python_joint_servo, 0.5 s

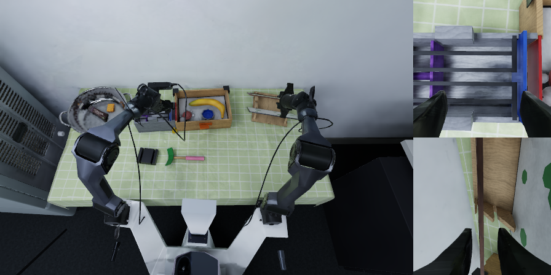R joints -16 97 -70 25 31 64, 445 -372 168, 64 5 -77, -77 14 -63, 21. L joints -23 102 -80 13 50 -34, 411 164 144, 40 4 -91, 7 -100 -1, 63. Camera -142 -29 938, 46 -2 -89, 0 -100 2
right.servo_j([-0.274, 1.695, -1.214, 0.437, 0.546, 1.117])
right.gripper.move(0.021)
left.servo_j([-0.399, 1.785, -1.388, 0.226, 0.868, -0.595])
left.gripper.move(0.063)

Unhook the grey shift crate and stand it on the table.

right.gripper.move(0.020)
left.servo_j([-0.338, 1.712, -1.317, 0.154, 0.897, -0.499])
left.gripper.move(0.065)
